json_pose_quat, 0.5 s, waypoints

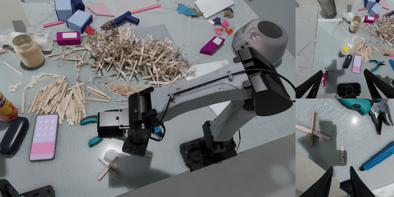R 64 -58 71, 1 -1 -100, 84 -54 1, 40. L 269 351 324, 48 -1 -88, -1 -100 1, 95. Camera -119 37 703, 46 -25 -85, -32 -94 11
{"right": {"position": [0.064, -0.058, 0.071], "rotation": [0.007, 0.877, 0.480, 0.001], "gripper": 0.040}, "left": {"position": [0.269, 0.351, 0.324], "rotation": [0.005, 0.969, -0.005, 0.248], "gripper": 0.095}}

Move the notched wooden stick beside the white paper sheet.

{"right": {"position": [0.062, -0.064, 0.006], "rotation": [0.006, 0.876, 0.481, -0.001]}}
